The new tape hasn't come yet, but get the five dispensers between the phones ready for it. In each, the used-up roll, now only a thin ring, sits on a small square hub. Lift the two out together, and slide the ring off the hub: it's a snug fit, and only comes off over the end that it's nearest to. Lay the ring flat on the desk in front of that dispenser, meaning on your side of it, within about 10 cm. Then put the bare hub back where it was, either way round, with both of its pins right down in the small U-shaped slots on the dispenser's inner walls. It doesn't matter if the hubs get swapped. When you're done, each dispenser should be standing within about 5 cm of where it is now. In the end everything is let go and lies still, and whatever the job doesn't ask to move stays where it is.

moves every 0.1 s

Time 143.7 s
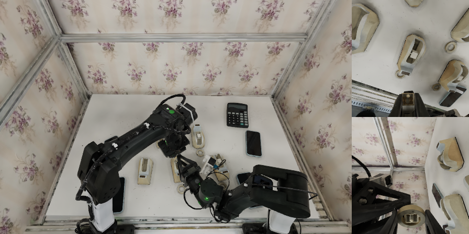C551 R502679341448501586501600499035 L499679345507600505585491552017

R509503485 L494504510
R506504482499498495490 L483506516499503501490
R503505480499496492490 L473507522501505502490
R491507478497491483490 L454512529503512504490
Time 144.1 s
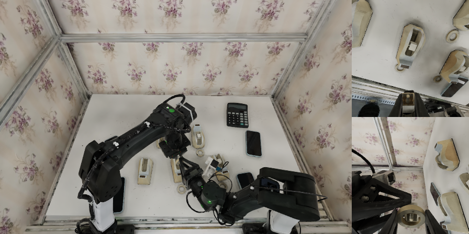C551 R504679339449503586503600499035 L501679343512599498587491548017

R481511476496486474490 L434518535506518507490
R467515477494480462490 L418524532506527508490
R456525478493476451490 L415520527508535507490
R452538476492473441490 L414517526509541505490
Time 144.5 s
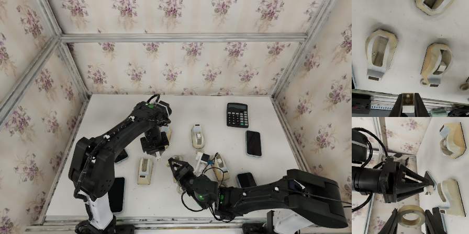C551 R492673334437519575526596498035 L478688350507599493597495525017

R456550474491471435490 L412517527510544505490
R461557471490470432490 L418524525509544505490
R466563469489469430490 L424529522509543506490
R476566468489469431490 L442536519508538506490
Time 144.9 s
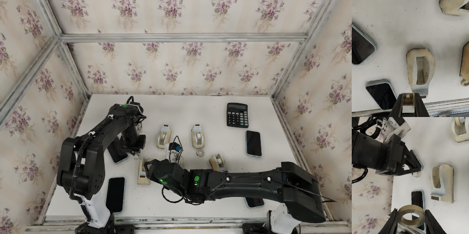C551 R472677330439556556570572505035 L456696354506600493599493487017

R485564468489470433490 L455542517508532507490
R499569471490472439490 L469548516508524506490
R510572474491474443490 L477554515506517506490
R523578478492478450490 L481547514506510506490
